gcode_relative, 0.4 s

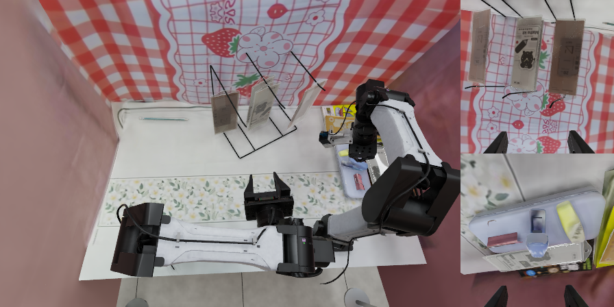R 245 -365 135, -12 -34 -93, 95 -30 -1, 51. L 134 -37 256, 93 0 -36, -4 99 -11, 54. Camera -30 55 799, 39 -3 -92, -4 -100 1

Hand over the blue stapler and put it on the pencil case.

T1 G91 G1 X-0.4 Y-0.3 Z-0.3 A0.2 B0.1 C0.1 S51.5
T2 G91 G1 X0.0 Y0.0 Z0.0 A0.0 B0.0 C0.0 S54.3
